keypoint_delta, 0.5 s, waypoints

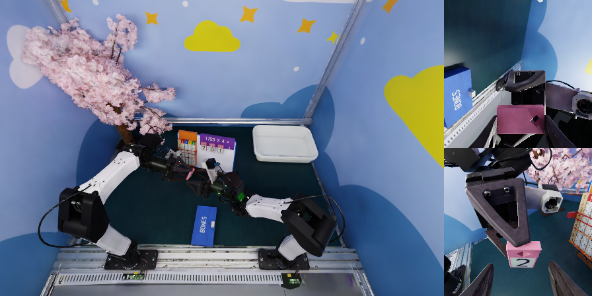R -112 679 394, -92 7 39, 39 34 85, 59. L -135 662 405, 92 39 -10, 40 -90 16, 49. Camera 894, 1 78 63, 100 -1 0

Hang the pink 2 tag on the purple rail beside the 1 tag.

R500494502501497507498494499 L499501500484537494517462507
